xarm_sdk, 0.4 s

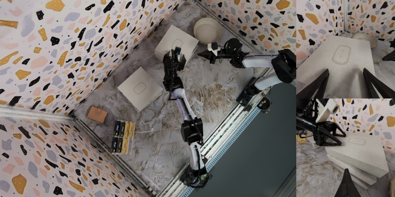R 393 -251 129, 81 54 -24, 55 -83 -4, 0. L 500 -155 145, 32 -86 -40, -93 -36 3, 79. Camera 367 282 1164, 10 -13 -99, -79 -62 0
right.set_servo_cartesian([393.3, -251.1, 129.1, -170.5, -76.2, 24.3])
right.set_gripper_position(0)
left.set_servo_cartesian([500.4, -155.3, 145.0, 175.6, -66.6, -64.7])
left.set_gripper_position(719)

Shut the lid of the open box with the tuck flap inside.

right.set_servo_cartesian([386.8, -251.6, 114.7, -167.9, -71.9, 21.6])
left.set_servo_cartesian([504.3, -153.6, 200.8, 183.3, -72.6, -71.4])
